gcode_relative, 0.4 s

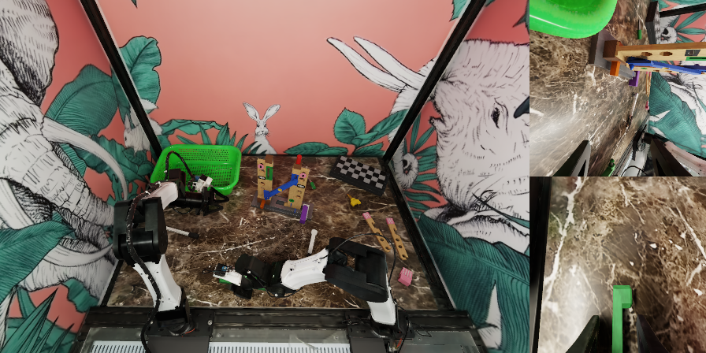R 121 168 17, 11 71 -70, 99 -15 1, 34. L 372 209 129, 19 -86 -47, 3 -47 88, 55. Camera -122 54 879, 64 0 -77, 1 -100 1

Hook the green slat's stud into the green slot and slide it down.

T1 G91 G1 X0.0 Y0.0 Z0.0 A0.0 B0.0 C0.0 S0.0
T2 G91 G1 X0.0 Y0.0 Z0.0 A0.0 B0.0 C0.0 S56.0
